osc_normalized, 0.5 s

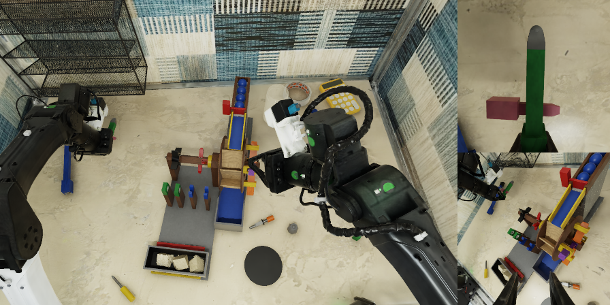R 295 -116 294, 52 57 -63, 43 -82 -39, 33. L 469 283 79, 26 -5 -96, -12 -99 1, 20. Camera 19 -46 827, 49 -2 -87, -5 -100 -1

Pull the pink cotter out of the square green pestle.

[0.000, 0.000, 0.000, 0.000, 0.000, 0.000, 0.28, -0.148, -0.305, 0.181, -0.011, -0.344, -0.462, 1.00]
